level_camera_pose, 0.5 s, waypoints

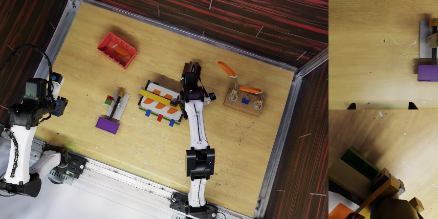R 98 1359 292, -1 100 0, 34 0 -94, 55. L -401 1206 295, 14 91 39, 94 0 -34, 49. Camera 1469, 0 98 21, 100 0 0
R525840323499600500534500406055 L400801324514591539594500466049

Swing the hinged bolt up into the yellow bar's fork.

R526838323500600499600500495056 L400801324514591539594500466050
